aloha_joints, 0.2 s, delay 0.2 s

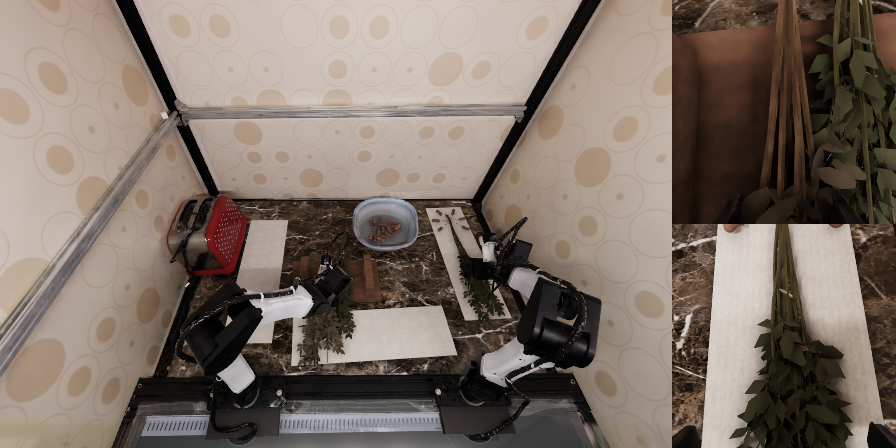R joints -25 91 46 -7 -17 -20, 368 -426 73, 65 1 -76, 0 -100 -2, 94. L joints -50 93 45 -14 -23 -36, 287 94 54, 58 -4 -82, -10 -100 -2, 49. Camera -127 67 896, 64 -1 -77, -1 -100 0
[-0.870, 1.618, 0.784, -0.248, -0.408, -0.621, 0.52, -0.432, 1.592, 0.797, -0.127, -0.299, -0.351, 0.99]

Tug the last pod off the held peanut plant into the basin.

[-0.878, 1.628, 0.738, -0.156, -0.462, -0.644, 0.13, -0.441, 1.573, 0.785, -0.129, -0.305, -0.364, 1.00]
